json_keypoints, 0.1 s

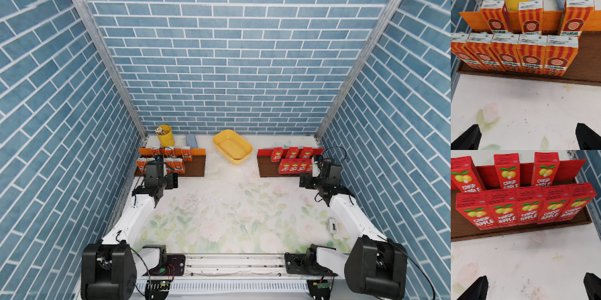R 339 -361 149, 71 -13 -69, -10 -99 8, 91. L 331 331 149, 69 16 -70, 13 -99 -10, 91. Camera -116 51 890, 64 -1 -77, 0 -100 1
{"right": {"points": [253.9, -345.5, 232.0, 344.7, -305.7, 144.5, 333.4, -416.1, 153.3]}, "left": {"points": [248.0, 311.5, 232.9, 338.3, 275.8, 143.2, 324.3, 385.3, 154.1]}}

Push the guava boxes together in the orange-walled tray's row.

{"right": {"points": [254.1, -345.5, 232.4, 344.8, -305.3, 144.6, 333.5, -416.5, 153.7]}, "left": {"points": [250.6, 307.8, 234.3, 339.9, 267.3, 145.3, 328.8, 378.5, 154.2]}}
